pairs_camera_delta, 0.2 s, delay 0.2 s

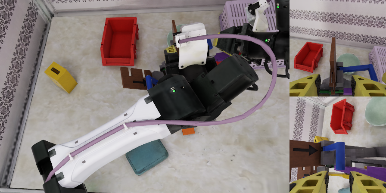R 186 -126 654, -66 -16 74, 71 20 67, 25. L 86 -107 595, -10 -71 70, 98 -19 -4, 36. Camera 853, -13 -40 -91

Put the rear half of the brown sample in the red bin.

R: position x=-1 y=-1 z=+1 rotation rx=-0.1 ry=+0.1 rz=+0.1 grip=+1 | L: position x=+1 y=-26 z=+24 rotation rx=-0.1 ry=+1.4 rz=+1.0 grip=+1
